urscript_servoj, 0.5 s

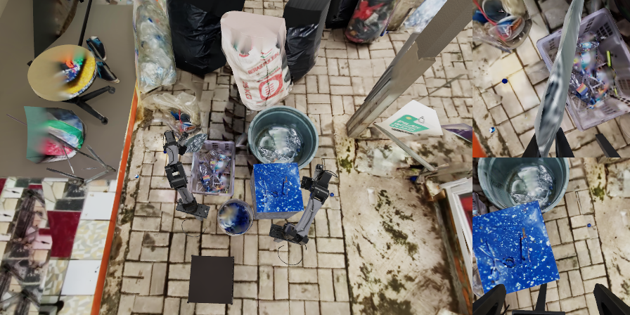R joints -12 76 99 -85 -5 -13, 271 -349 305, 48 1 -88, 3 -100 1, 92. L joints 33 104 73 -40 15 44, 359 492 67, 39 -5 -92, -23 -97 -5, 14. Camera -233 -45 1748, 35 9 -93, 26 -97 0
servoj([-0.2166, 1.3185, 1.7231, -1.4776, -0.0952, -0.2191]) # right
rq_move(0) # right
servoj([0.5724, 1.8119, 1.2790, -0.7029, 0.2698, 0.7693]) # left
rq_move(216) # left

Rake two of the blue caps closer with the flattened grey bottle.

servoj([0.6605, 1.9898, 1.3546, -0.6188, 0.1211, 0.9657]) # left
rq_move(255) # left
